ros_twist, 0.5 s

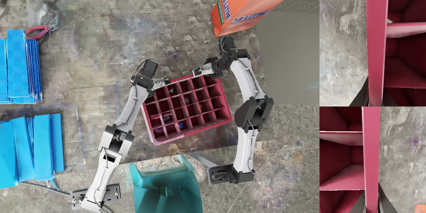R 504 -280 83, -2 25 -97, 99 17 2, 13. L 456 22 80, 5 -21 -98, -99 -15 -2, 13. Camera 301 108 1053, 6 -13 -99, -13 -98 13

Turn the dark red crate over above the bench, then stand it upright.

right_twist: {linear: {x: 0.003, y: 0.011, z: 0.128}, angular: {x: 0.02, y: -0.13, z: 0.00}}
right_gripper: {position: 0.000}
left_twist: {linear: {x: 0.018, y: 0.015, z: 0.120}, angular: {x: 0.03, y: -0.17, z: -0.01}}
left_gripper: {position: 0.000}
